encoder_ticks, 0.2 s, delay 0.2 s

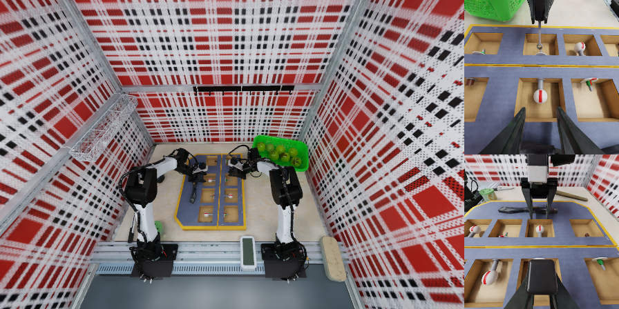R joints 14 118 78 -23 -59 -59, 393 -53 108, 2 89 -45, 100 -1 1, 16. L joints -10 118 82 -42 48 75, 389 109 71, 0 -75 -66, -100 0 0, 45. Camera -123 -76 892, 65 1 -76, 0 -100 -1
2212,3388,2936,1789,1378,1375,16,1933,3392,2981,1574,2590,2903,45

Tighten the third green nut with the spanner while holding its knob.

2218,3393,2942,1774,1386,1366,0,1933,3403,2991,1564,2585,2905,46
